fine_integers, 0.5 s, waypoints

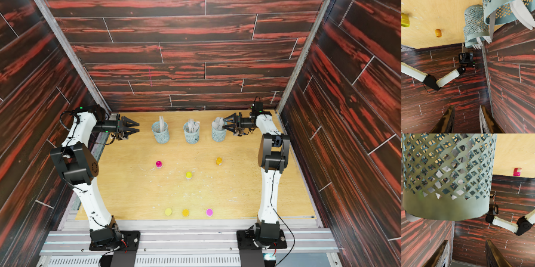R 525 -189 156, 17 96 -21, -98 15 -11, 43. L 434 243 238, 20 -92 -33, 97 15 17, 29. Camera -114 -63 881, 62 1 -78, -1 -100 -1
52507,-18882,15550,-12898,13660,9098,4317,43362,24288,23846,13834,14272,-7839,2935

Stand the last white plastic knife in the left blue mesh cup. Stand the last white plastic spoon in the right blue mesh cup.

50863,-22060,19999,-12602,13715,8480,4338,43361,24288,23848,13838,14336,-7859,3000
